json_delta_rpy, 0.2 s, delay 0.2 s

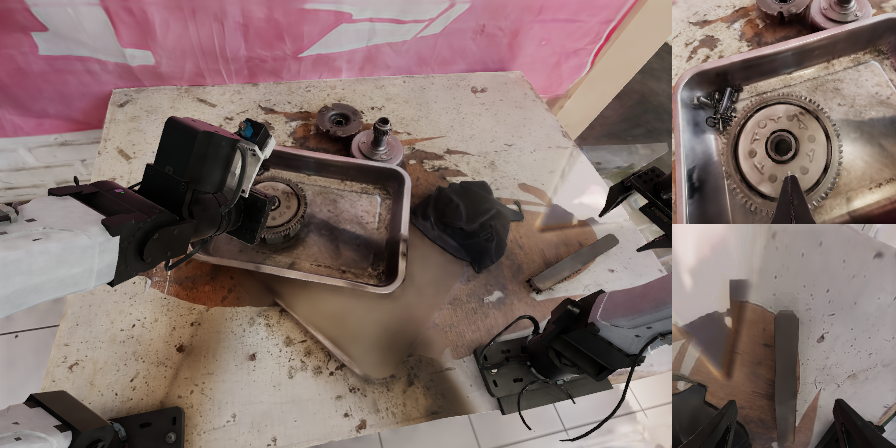R 158 -502 91, -1 1 -100, -96 -29 1, 72. L 286 84 102, 57 -42 -71, -60 -80 0, 0. Camera -34 60 541, 51 -17 -84, -19 -98 8

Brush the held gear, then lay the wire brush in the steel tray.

{"right": {"position": {"x": -1.5, "y": -0.8, "z": -30.7}, "rotation": {"roll": 0.1, "pitch": 0.1, "yaw": 0.0}}}
